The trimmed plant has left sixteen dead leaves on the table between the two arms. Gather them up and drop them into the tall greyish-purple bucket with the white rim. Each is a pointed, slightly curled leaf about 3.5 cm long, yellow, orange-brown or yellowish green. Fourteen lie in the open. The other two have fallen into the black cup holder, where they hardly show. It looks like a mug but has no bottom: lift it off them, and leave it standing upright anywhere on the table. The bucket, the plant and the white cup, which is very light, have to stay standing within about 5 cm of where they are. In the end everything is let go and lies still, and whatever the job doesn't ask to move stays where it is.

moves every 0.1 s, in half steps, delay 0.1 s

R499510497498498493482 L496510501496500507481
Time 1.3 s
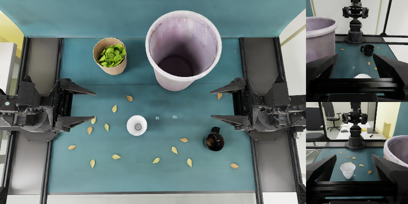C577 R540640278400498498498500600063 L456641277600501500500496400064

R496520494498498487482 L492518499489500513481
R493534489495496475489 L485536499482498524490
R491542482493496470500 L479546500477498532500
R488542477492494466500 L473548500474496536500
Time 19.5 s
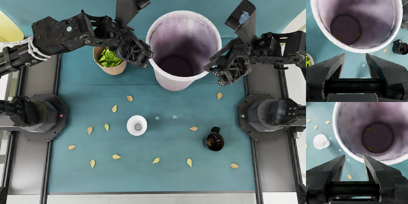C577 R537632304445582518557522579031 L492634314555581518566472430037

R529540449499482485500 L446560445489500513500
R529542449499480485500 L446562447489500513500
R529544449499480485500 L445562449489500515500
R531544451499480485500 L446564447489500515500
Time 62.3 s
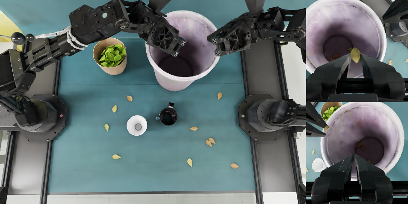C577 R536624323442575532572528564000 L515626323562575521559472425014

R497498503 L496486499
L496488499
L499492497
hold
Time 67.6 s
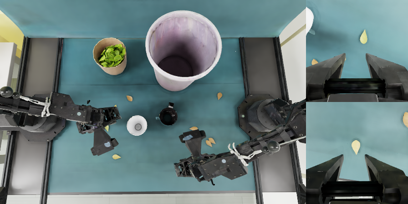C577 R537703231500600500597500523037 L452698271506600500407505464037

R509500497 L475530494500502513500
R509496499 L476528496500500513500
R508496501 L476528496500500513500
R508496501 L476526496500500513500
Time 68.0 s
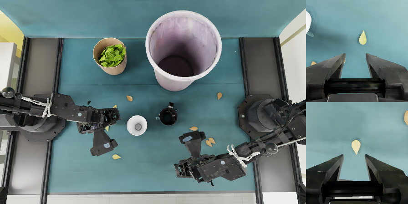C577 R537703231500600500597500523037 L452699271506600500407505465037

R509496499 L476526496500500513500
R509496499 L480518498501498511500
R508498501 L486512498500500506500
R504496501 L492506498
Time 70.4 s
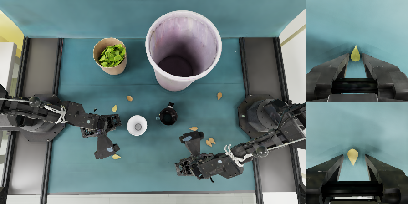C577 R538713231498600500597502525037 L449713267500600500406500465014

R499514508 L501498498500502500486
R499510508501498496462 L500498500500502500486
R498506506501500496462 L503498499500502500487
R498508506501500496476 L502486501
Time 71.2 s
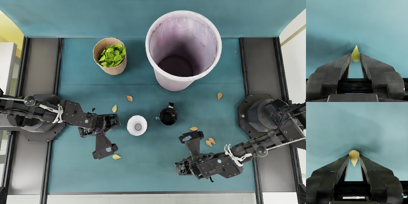C577 R539713232499600500596501526016 L448707267500600500407500464013

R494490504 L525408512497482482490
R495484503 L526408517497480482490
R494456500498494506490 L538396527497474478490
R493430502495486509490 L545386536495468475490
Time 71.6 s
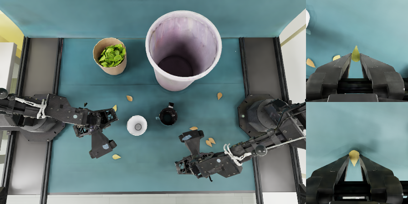C577 R540712233502600501596498526016 L451693269508600499411507454013

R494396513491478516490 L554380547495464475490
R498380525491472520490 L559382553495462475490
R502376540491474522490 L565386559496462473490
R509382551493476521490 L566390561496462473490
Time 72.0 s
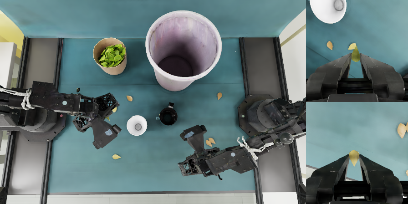C577 R539693236491600495590510542016 L459675277521598500425516436013

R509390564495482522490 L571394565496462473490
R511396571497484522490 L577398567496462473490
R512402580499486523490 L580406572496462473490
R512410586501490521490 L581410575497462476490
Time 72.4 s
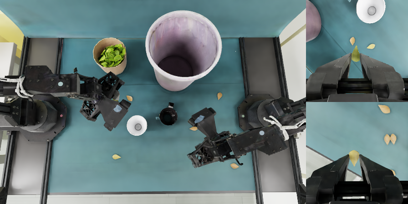C577 R541674248479597491583522552016 L471659288533594504443523421013

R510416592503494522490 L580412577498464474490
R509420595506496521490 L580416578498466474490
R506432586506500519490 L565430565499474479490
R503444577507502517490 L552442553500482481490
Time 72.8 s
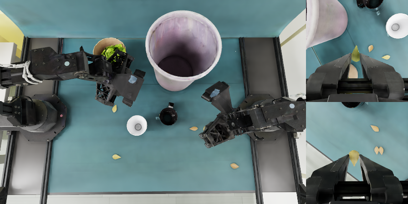C577 R543661262468595493578530555016 L482649298542590508460527412013

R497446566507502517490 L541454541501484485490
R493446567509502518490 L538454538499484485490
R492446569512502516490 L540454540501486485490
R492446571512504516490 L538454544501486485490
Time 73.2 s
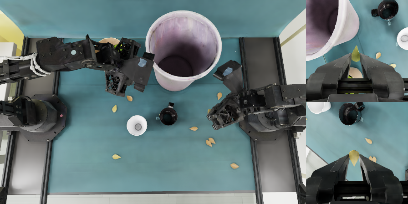C577 R544652277459591499576534556016 L490644304547587512471528409013

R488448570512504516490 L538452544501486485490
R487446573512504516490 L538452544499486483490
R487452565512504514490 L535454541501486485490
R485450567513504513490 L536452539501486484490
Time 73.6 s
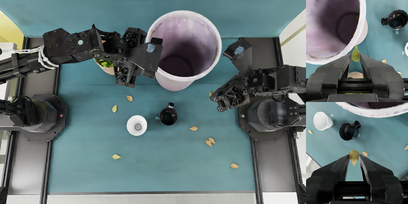C577 R544645289452588507574536556016 L496639310551585514479528407013

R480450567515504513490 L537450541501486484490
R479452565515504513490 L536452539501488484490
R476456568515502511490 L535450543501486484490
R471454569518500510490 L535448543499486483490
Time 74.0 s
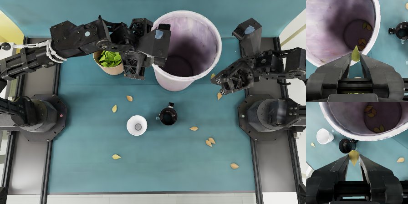C577 R542638300447584515573536558016 L502635315555582517486529405013

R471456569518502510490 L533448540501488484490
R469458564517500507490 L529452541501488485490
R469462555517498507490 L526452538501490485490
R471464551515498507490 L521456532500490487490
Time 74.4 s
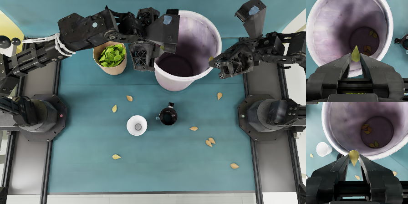C577 R539631311444580523572532562016 L508631320558579519493528404013

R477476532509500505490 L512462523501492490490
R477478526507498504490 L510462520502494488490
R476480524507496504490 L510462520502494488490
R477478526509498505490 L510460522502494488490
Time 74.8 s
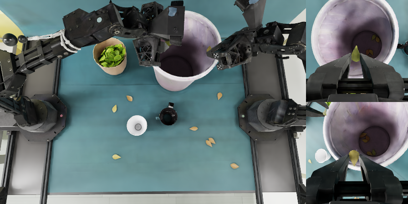C577 R537628315443578526570530564016 L511630322559578520496528404013

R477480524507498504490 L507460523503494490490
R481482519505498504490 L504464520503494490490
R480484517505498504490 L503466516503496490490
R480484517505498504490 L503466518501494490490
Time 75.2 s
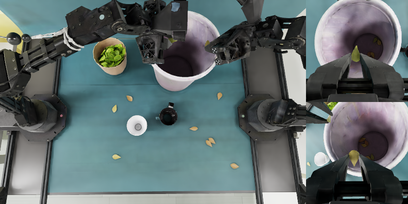C577 R536626318442576528570529565016 L512628323560577521497528404013

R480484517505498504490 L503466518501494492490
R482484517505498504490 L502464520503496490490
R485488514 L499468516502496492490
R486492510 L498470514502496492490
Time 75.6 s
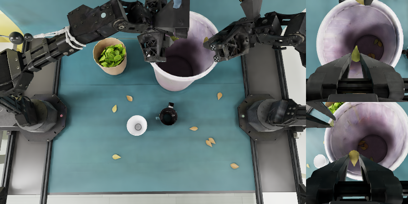C577 R535625320441575529569528567016 L513628324560577521499528404013

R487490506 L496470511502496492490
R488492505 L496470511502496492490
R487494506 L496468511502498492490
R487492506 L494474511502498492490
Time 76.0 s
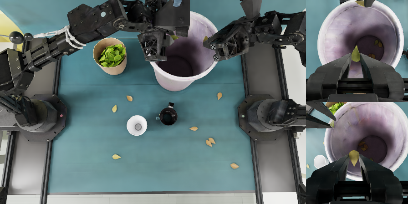C577 R534625320441575529569528567016 L514626324561576522500528404013

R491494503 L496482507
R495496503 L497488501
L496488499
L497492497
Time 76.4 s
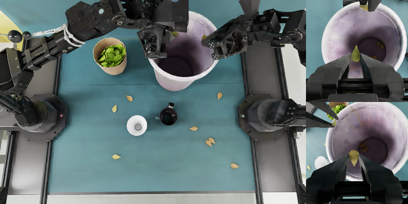C577 R533624320440574529568528567016 L513625326562575523501528404013

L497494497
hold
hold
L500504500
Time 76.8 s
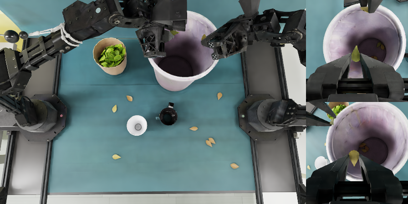C577 R533624320440575529568528567016 L513623326563574523501529404013

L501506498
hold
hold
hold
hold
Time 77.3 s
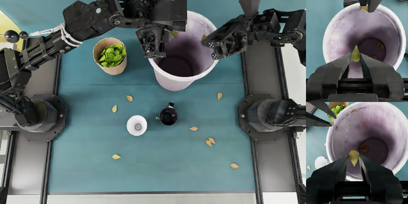C577 R533624320440574529568528567016 L513624326563574523501529404013

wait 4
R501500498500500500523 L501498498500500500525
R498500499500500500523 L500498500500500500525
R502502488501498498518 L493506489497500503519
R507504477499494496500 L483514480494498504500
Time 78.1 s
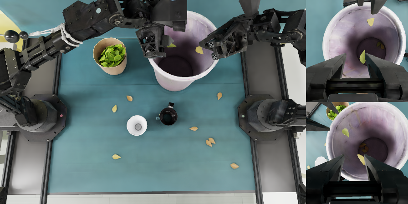C577 R533624321440574530568528567037 L513624325563575523501528404036

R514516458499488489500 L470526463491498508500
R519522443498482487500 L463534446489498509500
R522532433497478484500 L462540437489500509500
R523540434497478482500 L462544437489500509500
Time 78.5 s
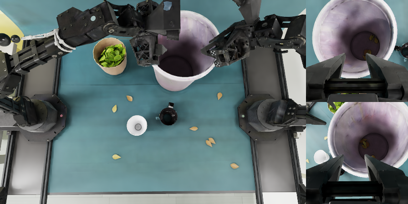C577 R535626313442578525564525573037 L506629318559579519500523403037

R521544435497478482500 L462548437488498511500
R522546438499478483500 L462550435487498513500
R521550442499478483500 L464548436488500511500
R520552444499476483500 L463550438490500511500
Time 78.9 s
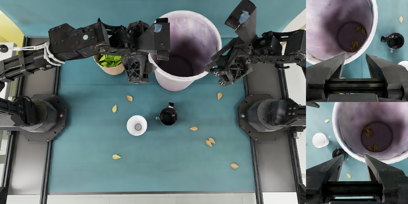C577 R538632303446583517556520580037 L499637307554583513500516401037

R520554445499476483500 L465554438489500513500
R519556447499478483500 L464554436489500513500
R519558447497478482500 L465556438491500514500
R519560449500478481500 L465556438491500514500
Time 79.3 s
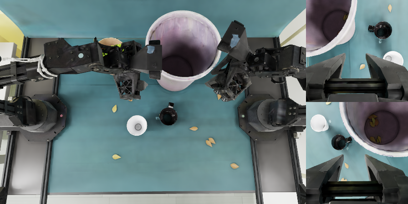C577 R540640295452587510547516587037 L493645297548587508499510400037

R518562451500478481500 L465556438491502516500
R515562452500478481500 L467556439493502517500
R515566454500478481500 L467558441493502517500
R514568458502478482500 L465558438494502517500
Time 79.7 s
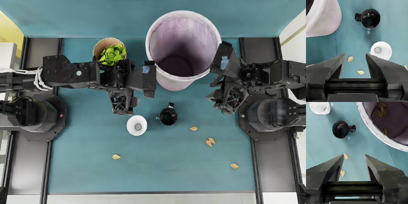C577 R541648288458591505536512592037 L487653286541591503497505400037

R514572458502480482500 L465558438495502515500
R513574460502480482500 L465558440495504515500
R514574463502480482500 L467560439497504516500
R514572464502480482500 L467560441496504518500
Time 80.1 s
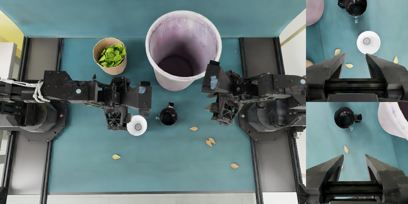C577 R542658281465594501526508596037 L481661276534594499495501400037

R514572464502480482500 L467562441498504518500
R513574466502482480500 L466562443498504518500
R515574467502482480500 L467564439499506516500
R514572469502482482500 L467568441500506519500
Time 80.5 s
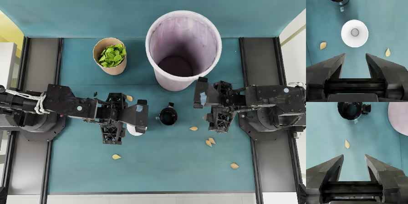C577 R543668276474596499516505599037 L475669265527596497492499400037

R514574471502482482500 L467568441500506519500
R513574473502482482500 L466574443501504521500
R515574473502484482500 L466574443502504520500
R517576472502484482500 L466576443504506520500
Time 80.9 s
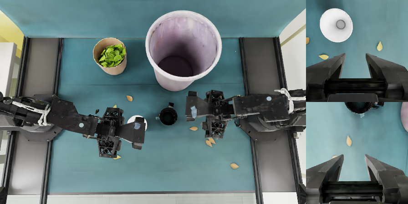C577 R543679272482598498506503600037 L470678255518598495489497401037

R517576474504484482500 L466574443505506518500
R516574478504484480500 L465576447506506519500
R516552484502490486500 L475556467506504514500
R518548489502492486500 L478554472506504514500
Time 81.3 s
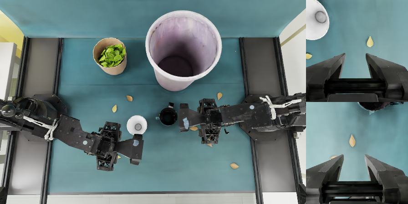C577 R543689268489599498498501600037 L465687245511599496485497401037

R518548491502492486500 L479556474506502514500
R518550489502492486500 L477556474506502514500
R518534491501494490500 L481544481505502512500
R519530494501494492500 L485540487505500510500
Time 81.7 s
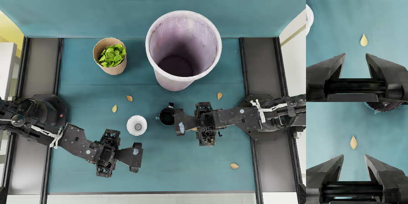C577 R543695267494600499495501600037 L463693241507600497484498401037

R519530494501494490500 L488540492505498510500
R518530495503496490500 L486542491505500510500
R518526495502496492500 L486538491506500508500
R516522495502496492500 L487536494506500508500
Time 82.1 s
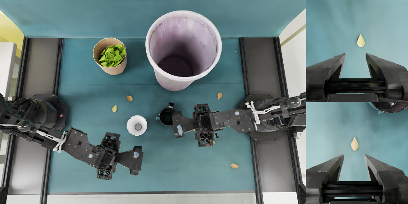C577 R543699266496600499493500600037 L462696239505600497485498401037

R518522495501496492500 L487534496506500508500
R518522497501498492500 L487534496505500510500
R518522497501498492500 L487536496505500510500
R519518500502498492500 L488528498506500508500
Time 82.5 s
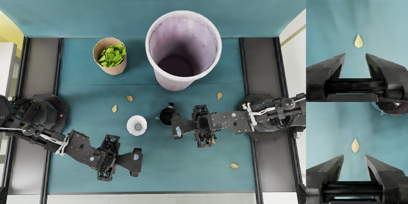C577 R543701266498600500492500600037 L461699238503600498485499401037

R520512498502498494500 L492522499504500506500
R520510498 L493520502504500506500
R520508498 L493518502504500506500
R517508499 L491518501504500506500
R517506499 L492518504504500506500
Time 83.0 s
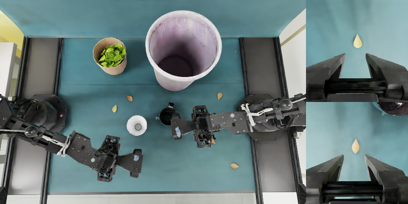C577 R543702266498600500491500600037 L461700238502600499485499401037

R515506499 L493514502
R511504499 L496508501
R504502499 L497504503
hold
